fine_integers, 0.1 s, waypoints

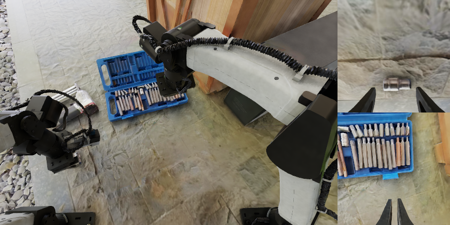R 376 -28 137, 32 -4 -95, 20 -97 11, 8. L 191 308 28, 0 -2 -100, -90 -44 1, 58. Camera 45 4 561, 50 -2 -86, -2 -100 1
37579,-2805,13714,30123,3274,4849,804,19137,30818,2828,26583,-16498,173,5771

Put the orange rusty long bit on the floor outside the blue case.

42435,-1490,11381,29686,3818,5937,708,19031,30835,4294,26555,-16488,89,5822
